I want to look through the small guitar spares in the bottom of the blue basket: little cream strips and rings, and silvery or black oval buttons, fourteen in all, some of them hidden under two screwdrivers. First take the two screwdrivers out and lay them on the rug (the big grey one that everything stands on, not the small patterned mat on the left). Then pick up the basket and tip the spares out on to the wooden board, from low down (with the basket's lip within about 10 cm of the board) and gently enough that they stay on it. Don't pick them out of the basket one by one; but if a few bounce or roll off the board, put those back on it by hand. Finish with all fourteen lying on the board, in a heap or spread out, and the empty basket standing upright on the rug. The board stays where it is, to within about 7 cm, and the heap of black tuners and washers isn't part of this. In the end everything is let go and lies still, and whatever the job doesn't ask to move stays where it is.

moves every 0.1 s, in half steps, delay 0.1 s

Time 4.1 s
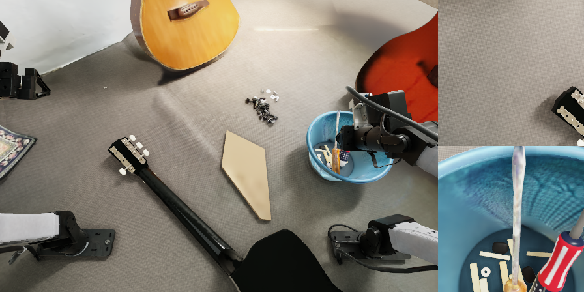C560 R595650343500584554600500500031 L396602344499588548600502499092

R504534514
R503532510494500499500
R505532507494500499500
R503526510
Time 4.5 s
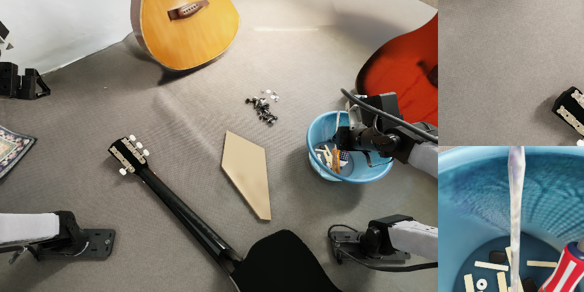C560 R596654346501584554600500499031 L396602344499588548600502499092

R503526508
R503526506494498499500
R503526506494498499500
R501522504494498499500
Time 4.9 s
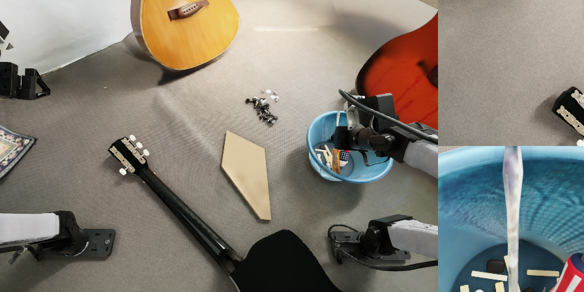C560 R596657348501584554600500498031 L396602344499588548600502499092

R501522504494498499500
R501522504
R502520502496498499495
R502516498494498499495
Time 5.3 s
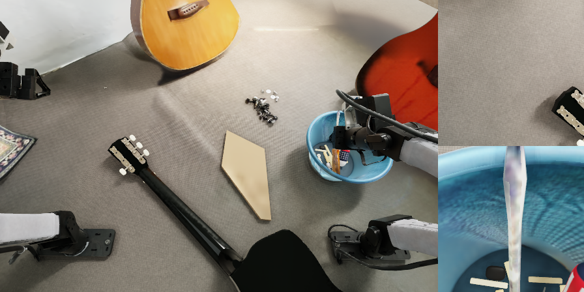C560 R596659349501584554600500498029 L396602344499588548600502499092

R502512498
R502510500
R502510500
R502508500
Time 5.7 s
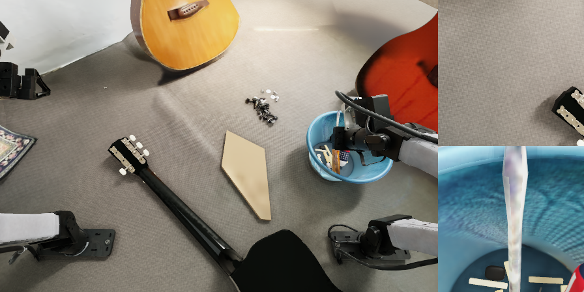C560 R596659349502585553600500498026 L396602344499588548600502499092

R500504500498498500474
R500500500500498500474
R498500500500498500493
R498500500500498500494
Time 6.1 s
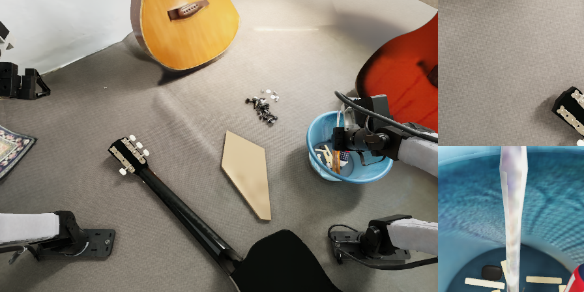C560 R596660349502585552600499498006 L396602344499588548600502499092

R498500500500498502494
R498500500500498502494
hold
hold
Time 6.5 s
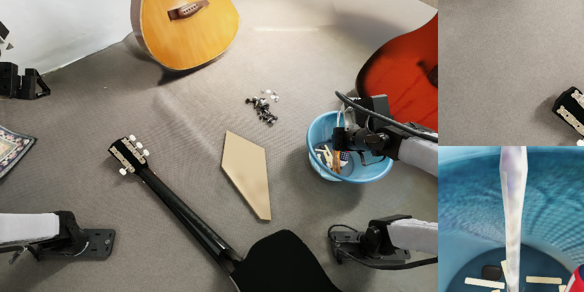C560 R596660349502585552600499498006 L396602344499588548600502499092

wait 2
R501486504
R499470508
R500442514498500500494
R496412529
R494380539502502502494
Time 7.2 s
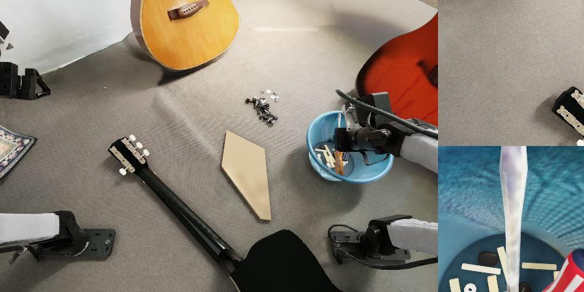C560 R597658347502588547600498499006 L396602344499588548600502499092

R493368535496502503494
R506374523494502503494
R516382514495502505494
R531412491492500503494
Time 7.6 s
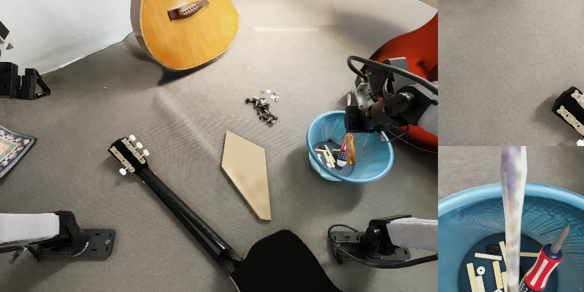C560 R598640349503592540600497498006 L396602344499588548600502499092

R539434478494498503494
R547460465494496503494
R550468458496496503494
R550466454500494502494
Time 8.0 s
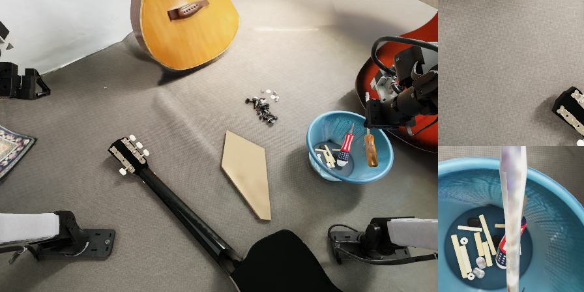C560 R605634344503595531600498496006 L396602344499588548600502499092

R549468450500494502494
R549474448500492502494
R548480446498492502494
R548486444496490501494
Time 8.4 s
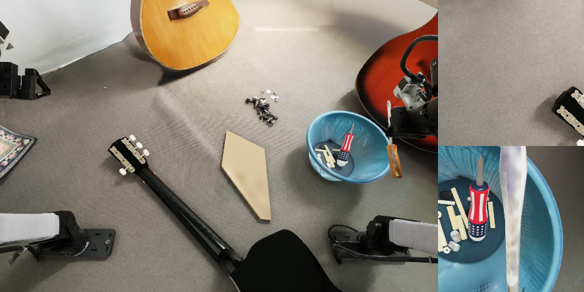C560 R617632334503597526600499494006 L396602344499588548600502499092

R548488444494490501494
R548492444494490501494
R548490444494490501494
R548490444496488501494
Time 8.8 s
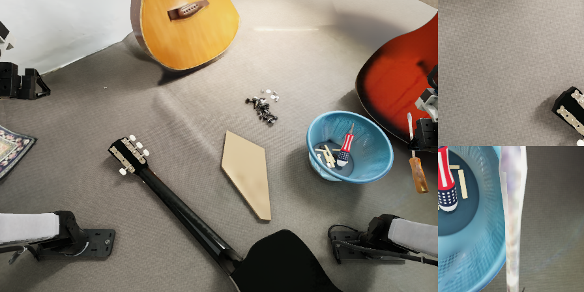C560 R627631324501598519600500493006 L396602344499588548600502499092

R548490444496488499494
R549496448496488499494
R549502448494488499494
R545520453492488499494
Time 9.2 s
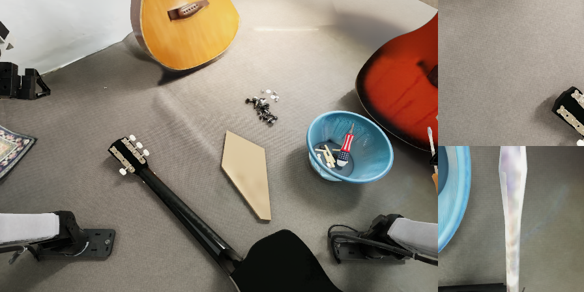C560 R636632315500599514600501493006 L396602344499588548600502499092

R542538455490488500494
R530560461486488502494
R525570466486490500494
R516576473486492500494
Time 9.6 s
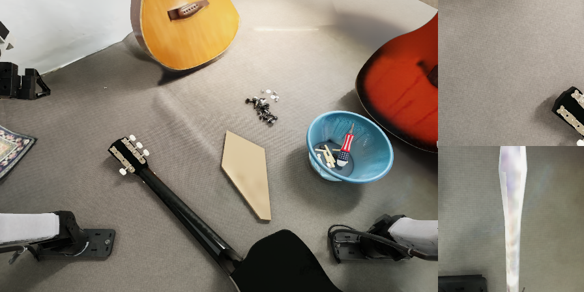C560 R644639308500599511600501496006 L396602344499588548600502499092

R509580478486496500494
R504582483486498500494
R500582486486500502494
R496578486486500502494
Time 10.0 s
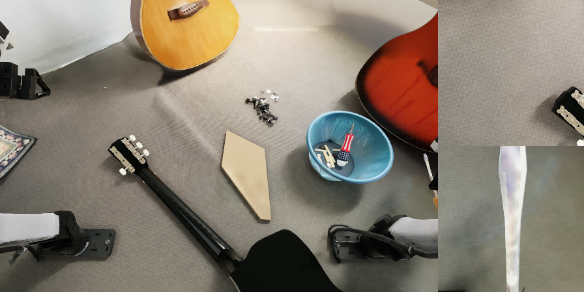C560 R646653306500600507600501498006 L396602344499588548600502499092

R496572488488500500494
R494548489490500500494
R495540491490500500494
R497538494492500499494
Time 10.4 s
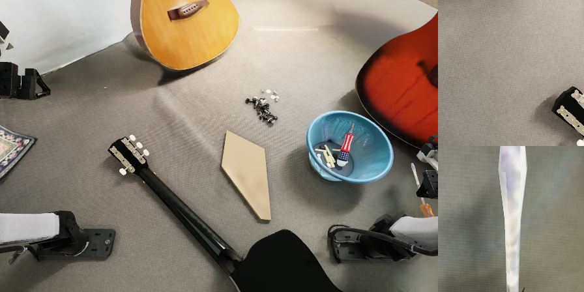C560 R646663305499600504600501499006 L396602344499588548600502499092

R495532493492500499494
R493528491490502502494
R497524494492502499494
R497524496492502499494
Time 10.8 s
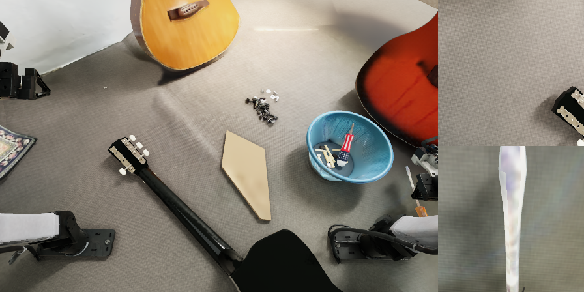C560 R646668305499600502600501499006 L396602344499588548600502499092

R495522495492502499494
R495520495494502499494
R495518495494502499494
R495518493494502499494
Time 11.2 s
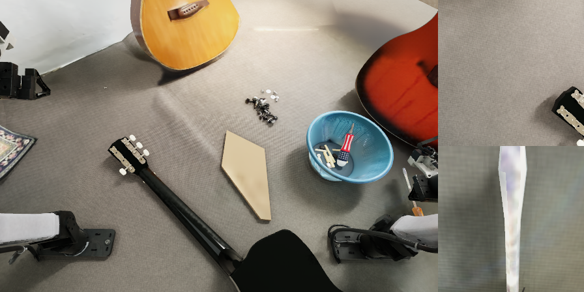C560 R646672305499600501600501499006 L396602344499588548600502499092

R495518495494502499494
R495514495494502501523
R495510495494502501523
R497506494494502499516
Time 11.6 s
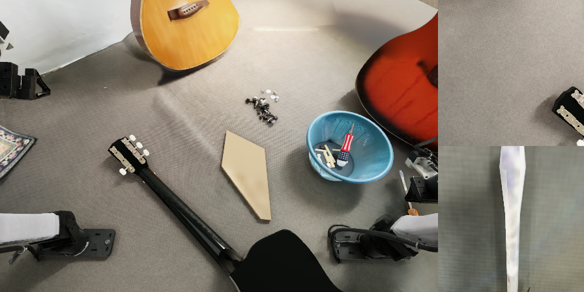C560 R646674305499600500600501499020 L396602344499588548600502499092

R497504496494502499500
R495504497494502499500
R495504497
R497502496
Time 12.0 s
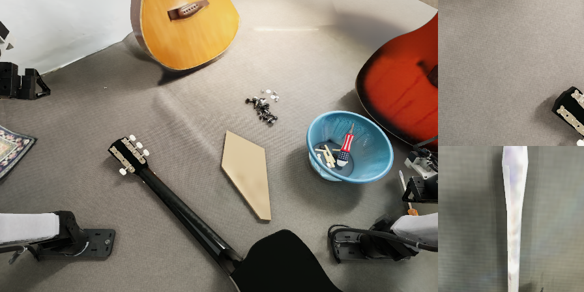C560 R646674305499600499600501499028 L396602344499588548600502499092

R497502496
R497502496
hold
hold
